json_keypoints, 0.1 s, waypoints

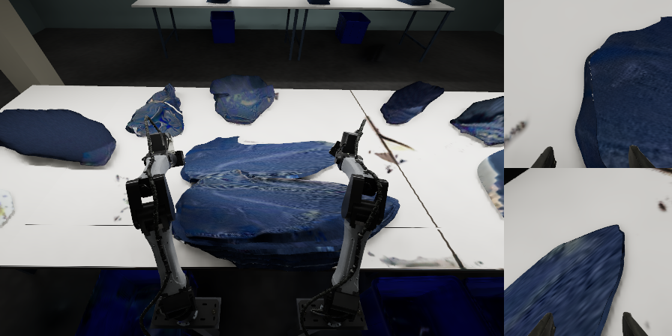R 633 -393 137, 80 -30 -53, -50 -82 -29, 54. L 572 372 120, 70 3 -72, 16 -98 11, 57. Camera -118 34 850, 66 -1 -75, 1 -100 1
{"right": {"points": [537.7, -357.3, 200.3, 651.6, -362.7, 147.7, 614.8, -423.1, 126.2]}, "left": {"points": [488.6, 367.9, 206.0, 578.4, 334.1, 124.4, 566.0, 409.3, 115.6]}}

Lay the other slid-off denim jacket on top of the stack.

{"right": {"points": [535.7, -355.7, 193.7, 647.6, -359.0, 136.6, 610.1, -420.0, 115.5]}, "left": {"points": [488.5, 365.4, 206.7, 579.1, 330.9, 126.0, 566.6, 406.7, 116.7]}}
